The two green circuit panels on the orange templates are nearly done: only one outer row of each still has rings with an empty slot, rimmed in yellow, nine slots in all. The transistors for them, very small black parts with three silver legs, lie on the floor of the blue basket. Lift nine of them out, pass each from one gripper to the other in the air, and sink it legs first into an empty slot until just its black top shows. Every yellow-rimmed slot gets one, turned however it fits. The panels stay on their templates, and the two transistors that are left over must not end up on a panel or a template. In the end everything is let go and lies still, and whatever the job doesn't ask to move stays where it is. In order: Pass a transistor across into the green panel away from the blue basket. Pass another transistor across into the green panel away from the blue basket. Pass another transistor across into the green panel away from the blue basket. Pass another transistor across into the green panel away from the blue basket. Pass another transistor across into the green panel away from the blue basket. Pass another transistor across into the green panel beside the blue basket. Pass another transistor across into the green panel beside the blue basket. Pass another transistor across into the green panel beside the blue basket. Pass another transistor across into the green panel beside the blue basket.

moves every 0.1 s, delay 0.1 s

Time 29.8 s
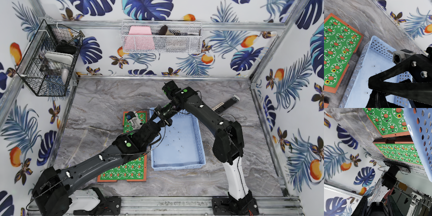C556 R487698356424556466564552444029 L490697358516562577577443529002

R502502505 L498502499
R501501502 L498502499
L498501499
hold
hold
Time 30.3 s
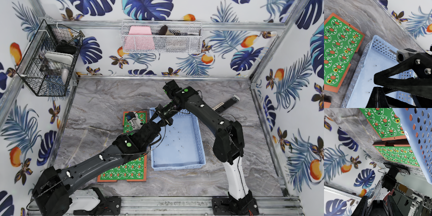C556 R487698357425557467564552444029 L489698357515563576578445530002

L500498500
L500498501
L500498501
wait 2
R505497502500500500495 L499495496
R509494504500500500495 L498492491
R518497505504498497492 L486494487497502503500
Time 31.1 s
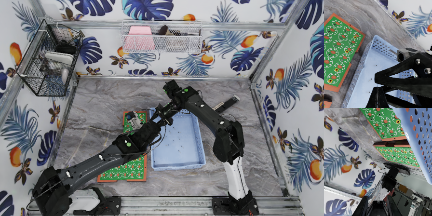C556 R488698358425557468564552444025 L489698357515564576578446531002

R524501504507496495492 L474496485494503505500
R527511501512493491492 L466500483491505507500
R529517499515491488492 L463507482487508510500
R528520498517489486495 L464515479484510512500
R529521497518488484500 L466519477482512513500
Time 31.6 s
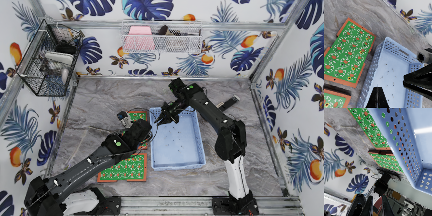C556 R497703361432568472571554455012 L477698353511572568583456533002

R530520498518487484500 L468519476482514512500
R531518498518486484500 L469518475482514511500
R531516498518485484500 L470518475483515510500
R530515499519485484500 L471518475483515510500
R529514499518485484500 L471520475483516509500
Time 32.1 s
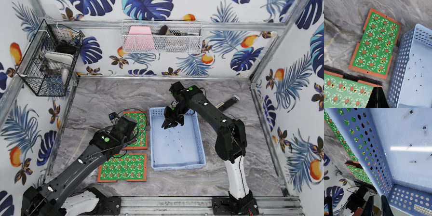C556 R507715362451584478587544477012 L462705347506586551592475531002

R528514500518484484500 L471521475482516508500
R526514502518484484500 L471523474481517508500
R525515503518483483500 L472525473481517507500
R523515503517483483500 L473527473480518507500
R521515503517482483500 L473530473480518507500
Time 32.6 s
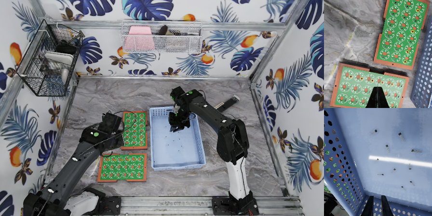C556 R518725363474595486596526499012 L449710341502595533597490522002

R519515503516481483500 L474533473479518506500
R519515504515481483500 L475534473479518505500
R515513504513484486500 L480534476482516503500
R512512504511488489500 L486531479485513502500
R509510503509491491500 L491528482488511501500
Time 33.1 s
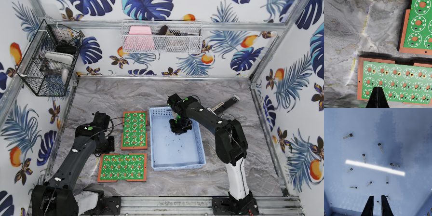C556 R525735364494600495598507520012 L438721335498599511600501508002

R505502503507493494500 L496518487492508500500
R501502502505495497500 L500517490495505499500
R500503500503497499500 L502516493498503498500
R500506498502497499500 L502518493498502498500
R499507497 L502517493
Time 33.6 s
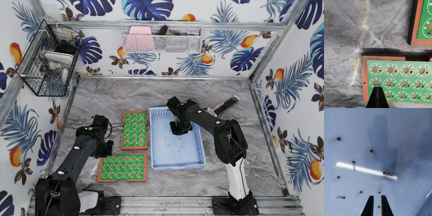C556 R527739365498600499597503524012 L436726333497600506600503501002

R499503498 L502513495
R499504498 L502513495
R499506497 L502513494
R500507496 L502513493497500498500
R500506495 L502512493497500498500
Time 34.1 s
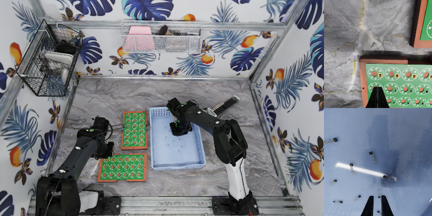C556 R527741365497600500597503525012 L436729333497600507600503501002

R500506496 L502511493
R500505495 L502510492
R501505495 L502509492
R501504494 L502507492
R501504494 L502507492497500499500
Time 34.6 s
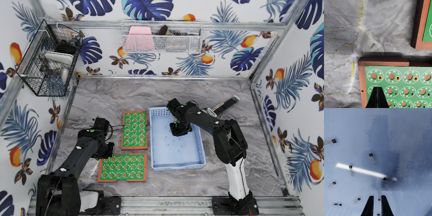C556 R526741365497600501597503525012 L436730333498600507600502501002

R501503494 L502507492497500499500
R501503495 L502507491497500499500
R501503495 L502507491497500498500
R501503495 L503507491497500498500
R501503495 L503506491497500498500
R501503495 L502506491497500499500
R501503495 L502506491497500499500
R500503495 L502506491497500499500
R500503494 L502506491497500498500
R500503495 L503506491497500498500
R501503495 L502505493
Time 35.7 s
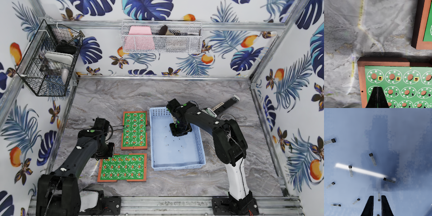C556 R526742365497600501597502526012 L436731333498600506600502501002

R501502496 L502504494
R501502496 L502504494
R500502497 L502504494
R500502497 L502504494
R500502497 L502504494
R500502497 L501503495
R500502497 L501501497
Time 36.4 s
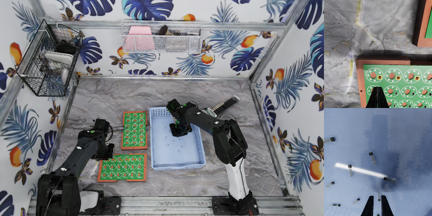C556 R526742365498600501597502526012 L437732332498600505600502501002

R500502497
R500502498
R501502498
R501502499
R501502499
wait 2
R501502501500500499500 L501501502
R502504502501501498500 L502503505501500499500
R502503502 L502503505
